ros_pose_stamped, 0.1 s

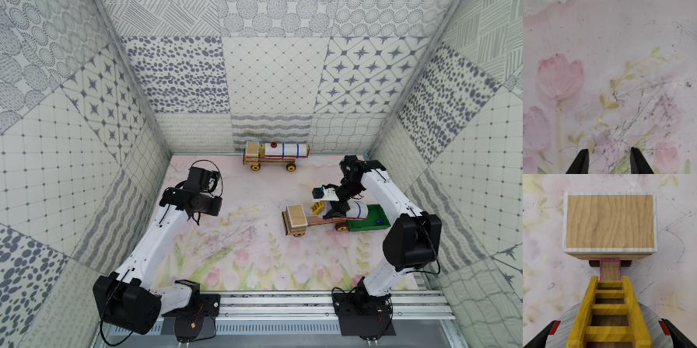R 302 -187 169, -6 51 -86, 99 13 0, 76. L 297 230 204, 45 -14 -88, -28 -96 1, 33. Camera -112 59 894, 63 -1 -78, -1 -100 0
right_pose: {position: {x: 0.3017, y: -0.1873, z: 0.1691}, orientation: {x: -0.636, y: -0.724, z: -0.177, w: 0.200}}
right_gripper: {position: 0.0758}
left_pose: {position: {x: 0.2969, y: 0.2302, z: 0.2038}, orientation: {x: 0.960, y: -0.136, z: 0.242, w: 0.040}}
left_gripper: {position: 0.0334}

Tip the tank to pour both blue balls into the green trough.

right_pose: {position: {x: 0.3008, y: -0.1851, z: 0.1715}, orientation: {x: -0.635, y: -0.722, z: -0.181, w: 0.206}}
right_gripper: {position: 0.0350}
left_pose: {position: {x: 0.2968, y: 0.2302, z: 0.2039}, orientation: {x: 0.960, y: -0.136, z: 0.242, w: 0.039}}
left_gripper: {position: 0.0338}
